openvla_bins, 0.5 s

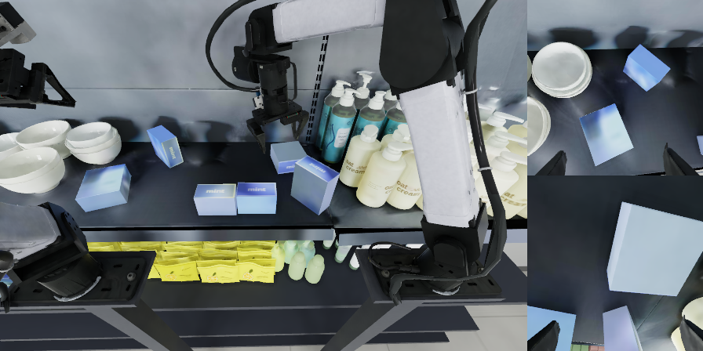R 41 -87 550, 14 73 67, 89 -39 23, 91. L -383 -131 380, 8 12 99, 100 -1 -8, 71. Camera 404, 1 -75 -66

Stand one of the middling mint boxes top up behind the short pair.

135 127 143 131 143 138 255 128 128 128 128 128 128 200
